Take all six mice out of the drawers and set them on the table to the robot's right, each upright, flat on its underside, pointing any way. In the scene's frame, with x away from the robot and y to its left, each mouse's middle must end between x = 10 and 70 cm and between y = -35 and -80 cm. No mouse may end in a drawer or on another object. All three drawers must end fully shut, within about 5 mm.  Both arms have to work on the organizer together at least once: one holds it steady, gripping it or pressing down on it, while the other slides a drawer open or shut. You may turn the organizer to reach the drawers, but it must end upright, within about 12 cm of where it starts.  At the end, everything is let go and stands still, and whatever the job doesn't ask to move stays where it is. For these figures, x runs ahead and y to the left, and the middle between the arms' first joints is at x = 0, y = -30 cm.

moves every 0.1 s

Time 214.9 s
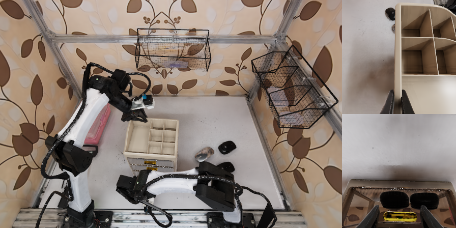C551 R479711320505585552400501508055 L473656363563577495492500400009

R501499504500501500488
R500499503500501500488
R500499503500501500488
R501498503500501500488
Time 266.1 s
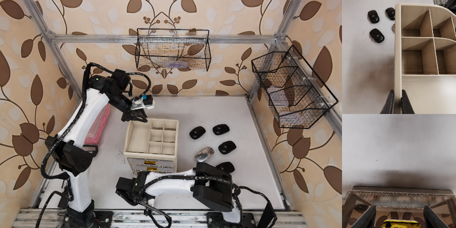C551 R479713318507587549400503508068 L473656363563577495492500400009

R498489515504500502500
R498489516504500502500
R498489515504500502500
R497489512504500502500
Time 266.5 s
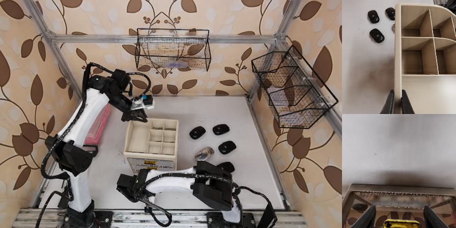C551 R479713320507587549400503508068 L473656363563577495492500400009

R497489510504500503500
R497489508504500503500
R497489508504500503500
R497489508504500502500
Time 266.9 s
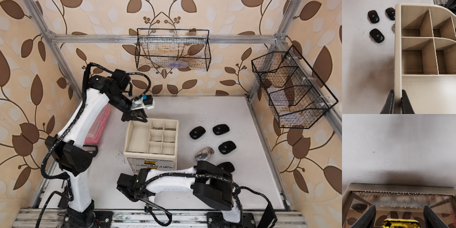C551 R479713321506587549400503508068 L473656363563577495492500400009

R498490508504500502500
R498492506503500502500
R498494504
R498496503
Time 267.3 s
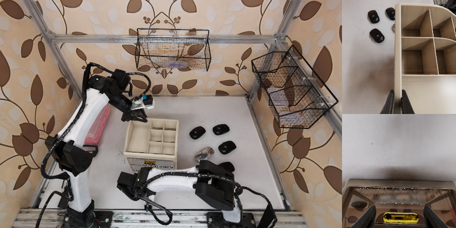C551 R479711322505586551400501508068 L473656363563577495492500400009

R498498502
R499498502
R498498502
R499498502
R499498502
R499498502
R499498502
R499498502
R500498502
R500499502
R500499502
R500499502
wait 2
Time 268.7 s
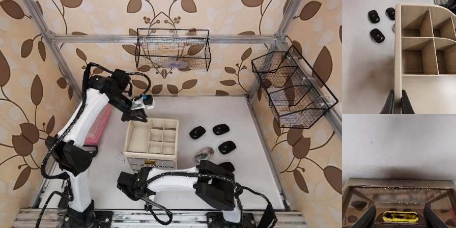C551 R479711322505586551400501508068 L473656363563577495492500400009

R499496488 L500500499500500500534
R498493475 L500500499500500500534
R498483464 L501499499500500500521
R500477456 L501497499
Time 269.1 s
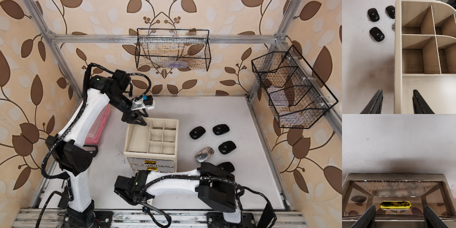C551 R476706319502583556400498506068 L473657364562578495492499400042

R506483459495502498500 L501496498
R512480460494503497500 L496483499503501498500
R516478457494503495500 L491471499506501497500
R516471452493503495500 L486460500511500495500
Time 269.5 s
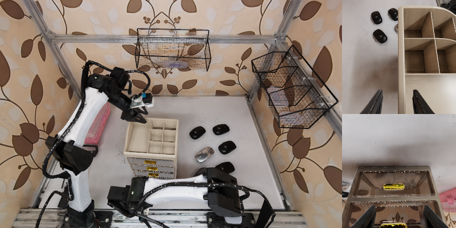C551 R475697312500582557400496506068 L473654365563577497492503400042

R516467448493503495500 L481458496512500495500
R518481461493503494500 L483466491509501496500
R521496474493504492500 L487468487508502496500
R521509483493504491500 L491470483507502496500
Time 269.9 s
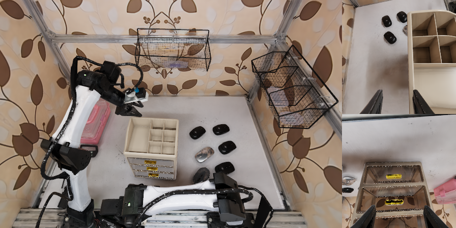C551 R475686302499582557400495505068 L468647368565575508494515401042

R517512486493504492500 L492472483506502497500
R512512486493503494500 L493473484505502497500
R510512486493503495500 L493474485505502497500
R508512486493502495500 L493476485504501497500
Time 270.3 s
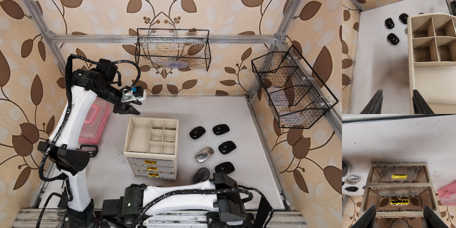C551 R478686302502583556400498508068 L467643368566574511493521402042

R506511488494501496500 L493477484504501497500
R503509490495500497500 L494478484503501497500
R501508494497500498500 L495480483502501497500
R500507497 L496482484501501497500
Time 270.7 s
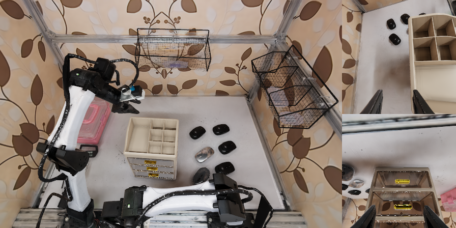C551 R479688299505585552400500509068 L466642368567573513493523403042

R500505499 L496483483501501497500
R500503500 L496483483501501497500
L496484484501501497500
L497486485
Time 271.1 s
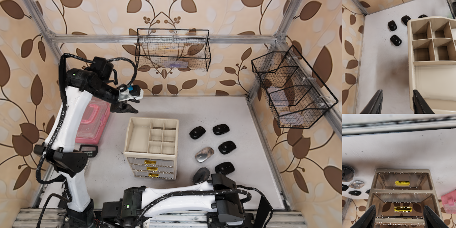C551 R479688299505585552400501509068 L465638367568572515494526404042

L498493488
L499501492496501500500
L499505495495501501500
L499506495495500502500
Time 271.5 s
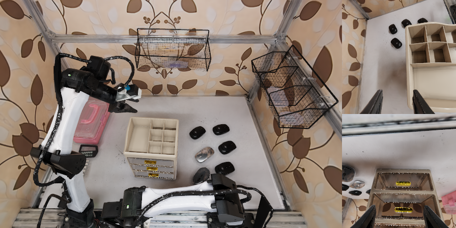C551 R479689299506585552400501509068 L465636365570570515493528404042

R499499501 L498507495495500502500
R498499501 L498508495494500502500
L498508495494500502500
L498508495494500502500
L498508495494500502500
L498508495494500502500
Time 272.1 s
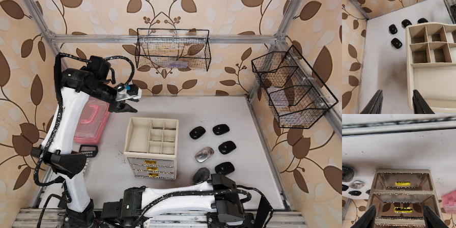C551 R479689299505585552400501509068 L466636366570570515493528404042

L498507494494500502500
L498505493495500502500
L498504493495500502500
L498503492495500502500
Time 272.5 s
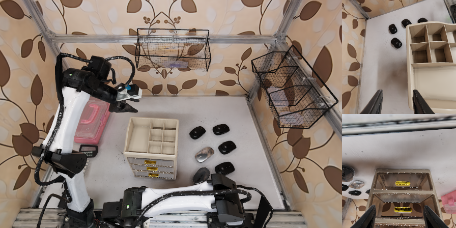C551 R479689299505585552400501509068 L466637366570570515493528404042

L498504492495500502500
L497505492495500502500
L498504492495500502500
R499487514503500500500 L497505492495500502500
R498474528505500499500 L497504492495500502500
R498463538507499499500 L497504492495500502500
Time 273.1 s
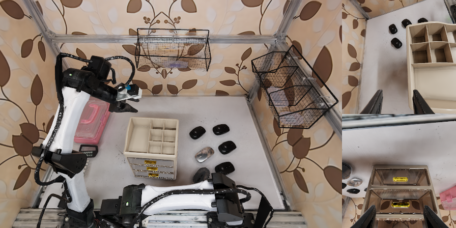C551 R477685302503584554400498509068 L466637366570570515493528404042

R501459545508499497500 L497505492495500502500
R505467542507499495500 L497504492495500502500
R507476537506498494500 L498504492495500502500
R508487532504498494500 L497505492495500502500
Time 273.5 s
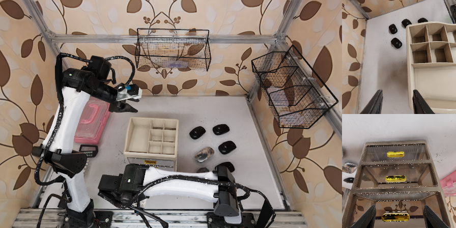C551 R476675315504580560401497510068 L466637366570570515493528404042

R508494530502498495500 L497504492495500502500
R505496524501498496500 L498505492495500502500
R502497520 L497504492495500502500
R500497512 L497504492495500502500
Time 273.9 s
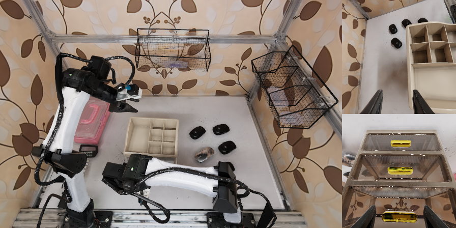C551 R478674322507580560400501510068 L466637366570570515493528404042

R499497507 L497504492495500502500
R499497505 L498505492495500502500
R500497505 L498504492495500502500
R499498492499500501500 L498504492495500502500
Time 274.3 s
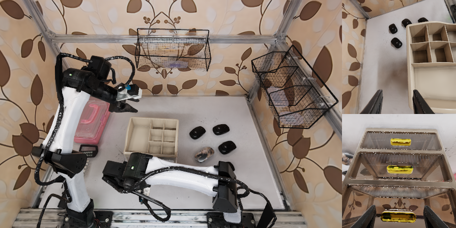C551 R478674323506579560400502508068 L466637366569570515493528404042

R498498478498500502500 L497504492495500501500
R498504466496500502500 L497504492495500501500
R500512456494501501500 L498504492495500501500
R504522456493502500500 L498504492495500501500
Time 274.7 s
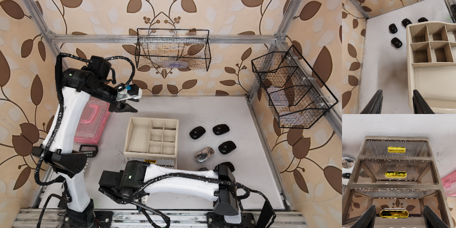C551 R476674316503580560400500506068 L466637366569570515493528404042

R508529462493503499500 L498504492495500501500
R510530468493504499500 L498504492495500501500
R507519477495504501500 L498504492495500501500
R504514480495503503500 L498504492495500501500
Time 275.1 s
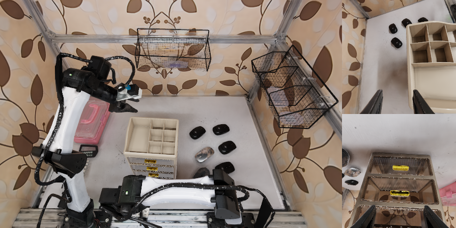C551 R477682307506582557400503506068 L466637366569570515493528404042

R504513481495503503500 L498504492495500501500
R505514481495502502500 L498504492495500501500
R505511481495502502500 L498504492495500501500
R504508483496502502500 L498504492495500501500
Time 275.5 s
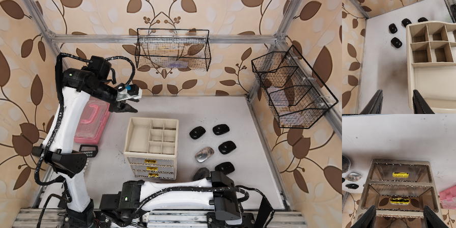C551 R478686304506583556400502507068 L466637366569571515493527404042

R505507484496502502500 L498504492495500501500
R506508484496502502500 L498503492495500501500
R506509484496502501500 L498503492496500501500
R506507485496502502500 L498503492496500501500
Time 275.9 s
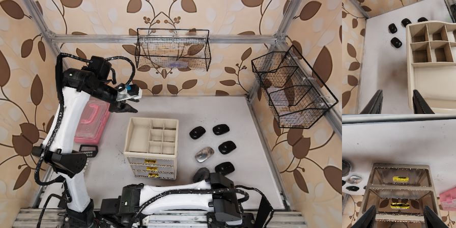C551 R478688302506583555400502507068 L466637366569571515493527404042

R505504488496502502500 L498503492496500501500
R506503490496502501500 L498501492496500501500
R505501491497502501500 L498500492497500501500
R506501491497501501500 L498501492497500501500
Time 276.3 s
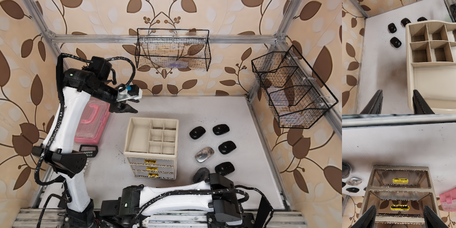C551 R477688301505584555400501508068 L466638366569571514493526404042

R506501492497501501500 L498501492497500501500
R505500493497501501500 L498501492497500501500
R503497496 L498501492497500501500
R502497498 L498501493497500501500
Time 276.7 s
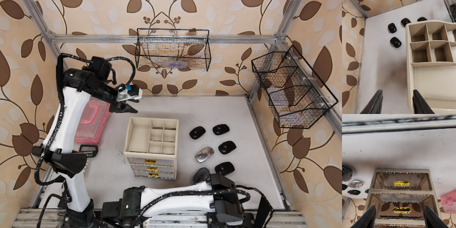C551 R478689299505585553400501508068 L466638366569571514493526404042

R502498499 L498501492497500501500
L498501493497500501500
L498501493497500501500
L498501493496500501500
L498502493496500501500
L498502493496500501500
L498502493496500501500
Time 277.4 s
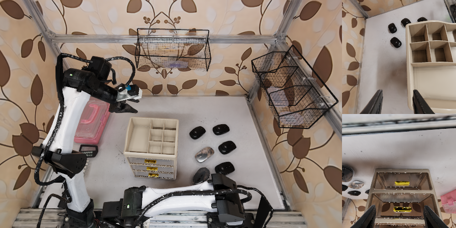C551 R479689299505585552400500509068 L466637366569571515493527404042

L498502493496500501500
L498503493496500501500
L498504493496500501500
L498504493495500501500
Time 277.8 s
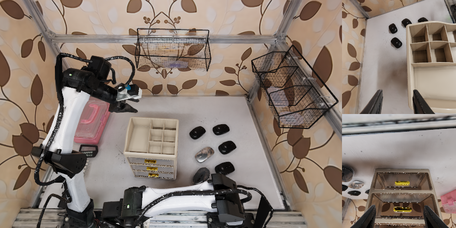C551 R479689299505585552400500509068 L466637366569571515493527404042

L498504493495500501500
L498504493495500501500
L498504493495500501500
L498505493495500501500
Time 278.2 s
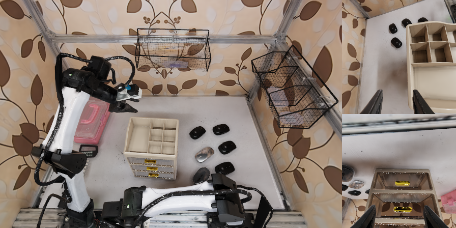C551 R479689299505585552400500509068 L466637366569571515493527404042

L498504493495501501500
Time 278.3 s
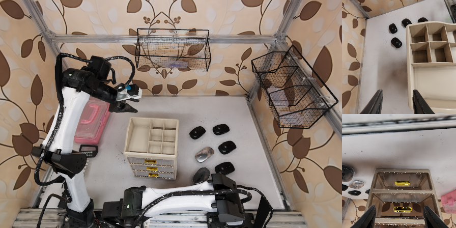C551 R479689299505585552400500509068 L466637366569571515493527404042

done
